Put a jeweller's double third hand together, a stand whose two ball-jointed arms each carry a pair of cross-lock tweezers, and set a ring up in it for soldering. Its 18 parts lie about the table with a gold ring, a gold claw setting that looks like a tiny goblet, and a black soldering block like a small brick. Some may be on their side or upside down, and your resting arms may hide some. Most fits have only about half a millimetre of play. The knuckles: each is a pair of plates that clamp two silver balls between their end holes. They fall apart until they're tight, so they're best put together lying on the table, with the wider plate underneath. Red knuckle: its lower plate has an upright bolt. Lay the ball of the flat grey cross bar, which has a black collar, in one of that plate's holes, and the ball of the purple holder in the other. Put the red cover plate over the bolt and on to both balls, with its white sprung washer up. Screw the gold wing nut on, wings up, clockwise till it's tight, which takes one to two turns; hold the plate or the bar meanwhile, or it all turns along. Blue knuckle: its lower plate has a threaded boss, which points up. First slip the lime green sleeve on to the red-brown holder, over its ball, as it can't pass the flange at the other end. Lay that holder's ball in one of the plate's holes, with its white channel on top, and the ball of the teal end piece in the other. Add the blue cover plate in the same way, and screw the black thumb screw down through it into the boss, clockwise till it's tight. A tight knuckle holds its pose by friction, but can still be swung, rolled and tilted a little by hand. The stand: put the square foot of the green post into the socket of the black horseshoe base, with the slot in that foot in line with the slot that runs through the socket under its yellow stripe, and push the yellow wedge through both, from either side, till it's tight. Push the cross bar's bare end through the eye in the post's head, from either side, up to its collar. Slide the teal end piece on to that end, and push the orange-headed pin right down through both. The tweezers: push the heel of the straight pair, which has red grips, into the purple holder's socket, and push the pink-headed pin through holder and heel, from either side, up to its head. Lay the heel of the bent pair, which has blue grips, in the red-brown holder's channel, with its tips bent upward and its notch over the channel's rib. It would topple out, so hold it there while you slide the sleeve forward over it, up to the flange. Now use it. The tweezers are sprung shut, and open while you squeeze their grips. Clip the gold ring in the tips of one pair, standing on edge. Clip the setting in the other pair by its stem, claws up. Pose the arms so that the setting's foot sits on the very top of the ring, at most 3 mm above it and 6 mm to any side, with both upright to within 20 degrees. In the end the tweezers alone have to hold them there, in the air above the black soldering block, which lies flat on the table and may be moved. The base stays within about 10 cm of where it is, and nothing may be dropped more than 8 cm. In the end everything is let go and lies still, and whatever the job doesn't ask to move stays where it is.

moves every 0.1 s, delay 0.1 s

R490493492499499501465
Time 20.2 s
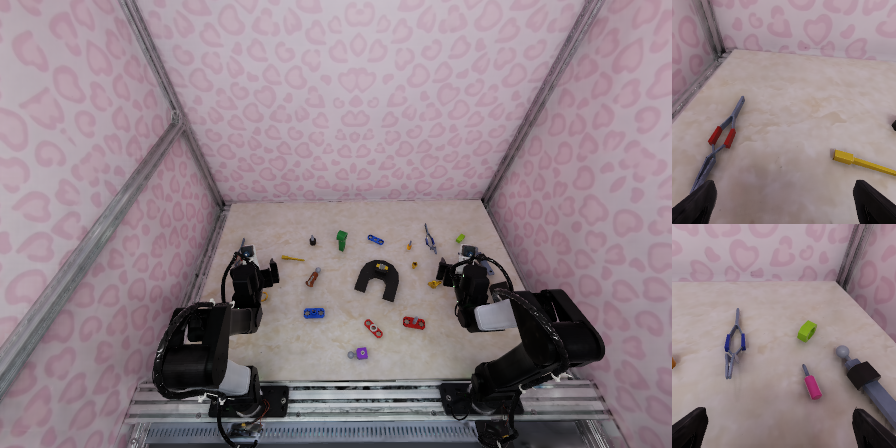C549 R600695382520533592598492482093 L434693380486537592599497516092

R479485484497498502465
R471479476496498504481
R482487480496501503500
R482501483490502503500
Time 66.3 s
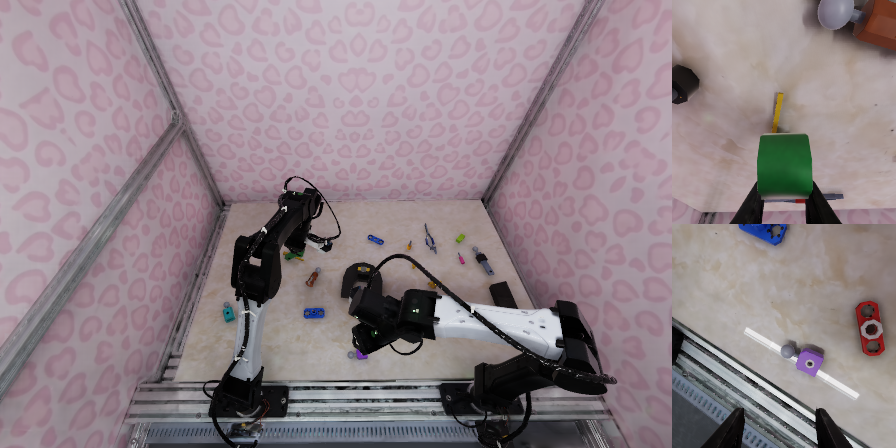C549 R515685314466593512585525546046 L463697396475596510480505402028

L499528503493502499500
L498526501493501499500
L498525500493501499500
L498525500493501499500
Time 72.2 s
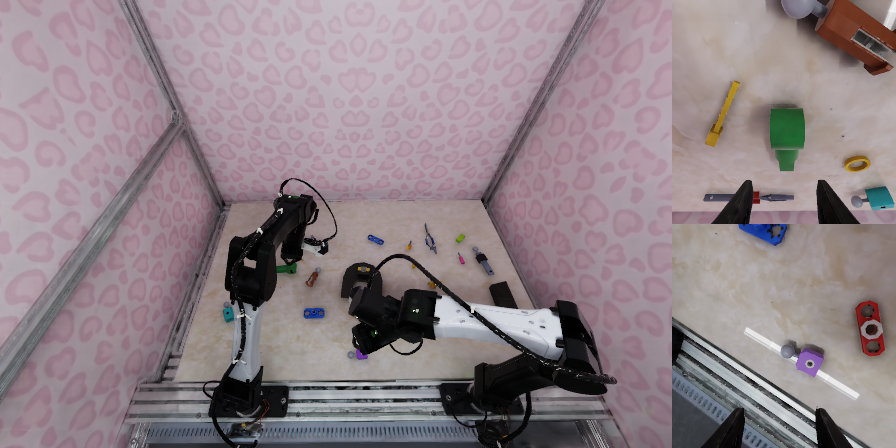C549 R515685314466593512585525546046 L459698386474597498504499400043

L504502498
L502502499
L501502499
hold
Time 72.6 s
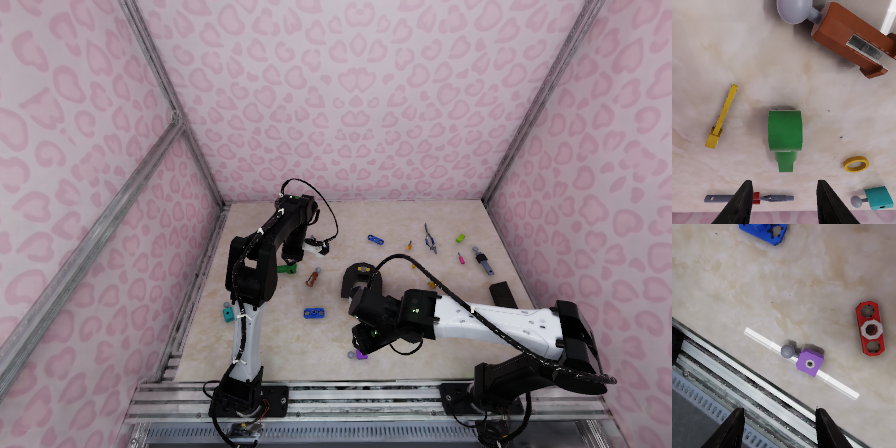C549 R515685314466593512585525546046 L460698386474597498503499400043

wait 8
L502505500500499503500
L504508500500499505500
L505510499500499507500
L505510500500499508500
L502509501501499509500
L500507502501498509500
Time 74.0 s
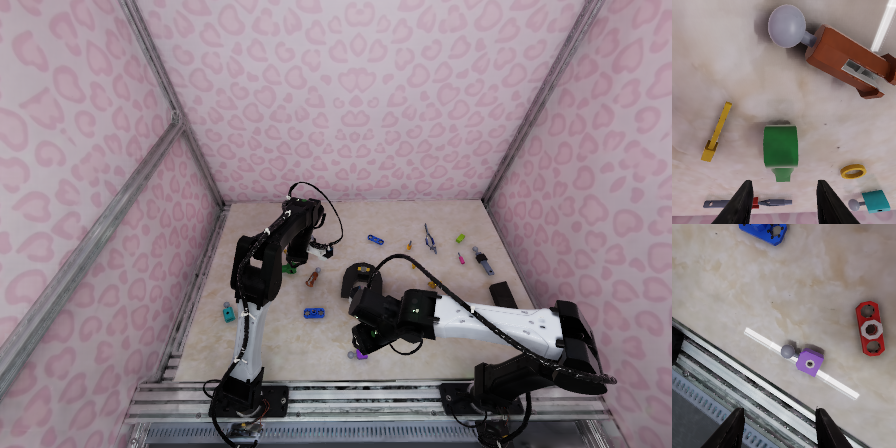C549 R515685314466593512585525546046 L463701385470595497502498400043

L499505502502498509500
L498502503502498507500
L497498503502499505500
L497497503502499503500
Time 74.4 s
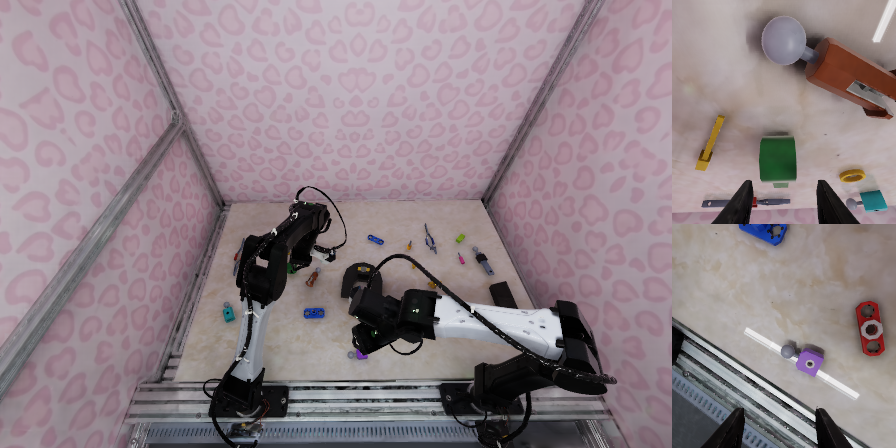C549 R515685314466593512585525546046 L464704385465593497503498400043

L497496503502499503500
L497496503502499502500
L497496503
L498497503
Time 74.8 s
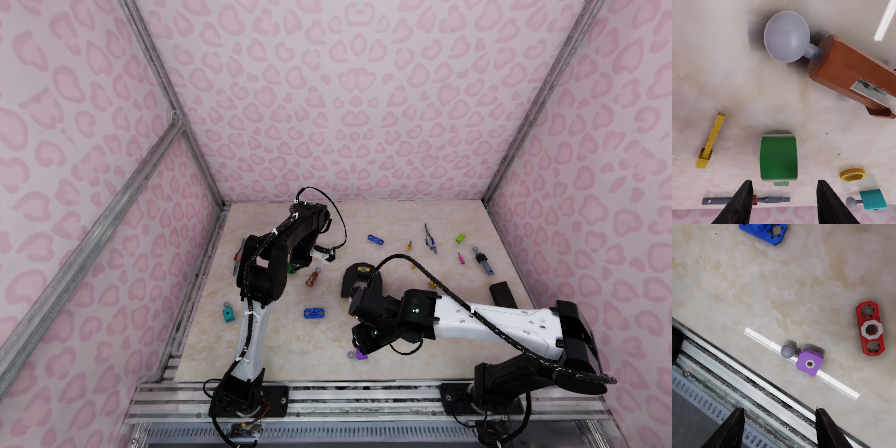C549 R515685314466593512585525546046 L463703385463593497504498400043

L499497503
L500498502
hold
hold
